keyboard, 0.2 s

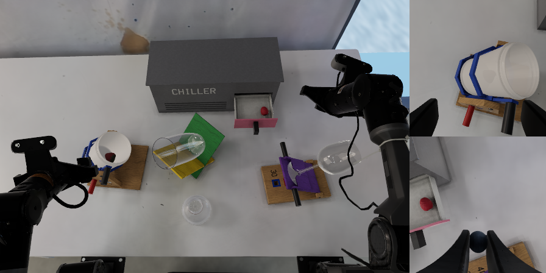R 277 617 387, -4 90 43, 93 19 -32, 14. L -338 598 229, -11 77 63, 99 4 13, 76. Camera 852, -4 90 44, 100 4 0

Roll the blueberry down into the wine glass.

R> d36 r8 s41 i1 e9 j4 x2
